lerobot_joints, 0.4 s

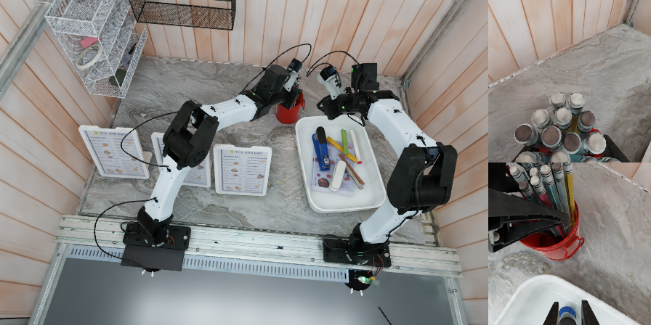R joints 9 97 77 -31 -19 -23, 434 -179 169, 52 43 -74, 63 -78 -1, 18. L joints -37 128 99 3 0 0, 510 -89 148, 71 -55 -45, -61 -79 0, 49. Camera -188 38 921, 46 2 -89, 8 -100 2
{"right_j1.pos": 9.1, "right_j2.pos": 97.3, "right_j3.pos": 76.7, "right_j4.pos": -31.1, "right_j5.pos": -19.3, "right_j6.pos": -23.2, "right_grip.pos": 19, "left_j1.pos": -37.2, "left_j2.pos": 128.2, "left_j3.pos": 98.5, "left_j4.pos": 3.4, "left_j5.pos": 0.2, "left_j6.pos": -0.3, "left_grip.pos": 52}

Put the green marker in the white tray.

{"right_j1.pos": 9.1, "right_j2.pos": 97.3, "right_j3.pos": 76.7, "right_j4.pos": -31.1, "right_j5.pos": -19.3, "right_j6.pos": -23.2, "right_grip.pos": 19, "left_j1.pos": -37.0, "left_j2.pos": 110.0, "left_j3.pos": 87.2, "left_j4.pos": -1.8, "left_j5.pos": 0.5, "left_j6.pos": -0.5, "left_grip.pos": 54}
